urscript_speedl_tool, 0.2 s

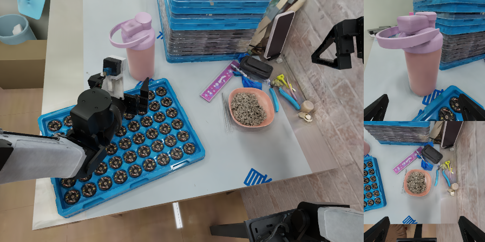R 309 258 276, -9 88 46, 98 0 20, 95. L -91 465 354, 21 17 96, 98 1 -22, 95. Camera 566, 9 89 45, 99 -10 0

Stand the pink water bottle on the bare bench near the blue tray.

speedl(in_tool([0.000, 0.000, 0.000, 0.00, 0.00, 0.00]), a=5) # right
rq_move(0) # right
speedl(in_tool([0.000, 0.000, -0.002, 0.00, 0.00, 0.00]), a=5) # left
rq_move(0) # left
